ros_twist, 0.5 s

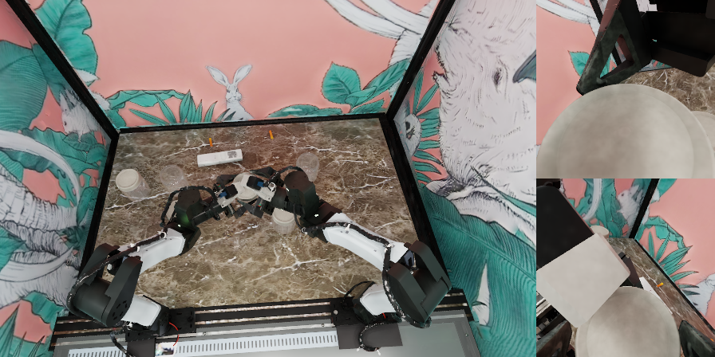R 319 20 245, 50 82 -26, 86 -43 29, 90. L 339 26 201, 50 -86 -11, -83 -45 -32, 84. Camera -82 -28 992, 49 -1 -87, -6 -100 -2

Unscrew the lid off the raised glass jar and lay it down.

right_twist: {linear: {x: 0.001, y: 0.000, z: 0.000}, angular: {x: 0.00, y: 0.00, z: 0.00}}
right_gripper: {position: 0.091}
left_twist: {linear: {x: 0.000, y: 0.001, z: 0.001}, angular: {x: 0.00, y: 0.00, z: 0.00}}
left_gripper: {position: 0.065}
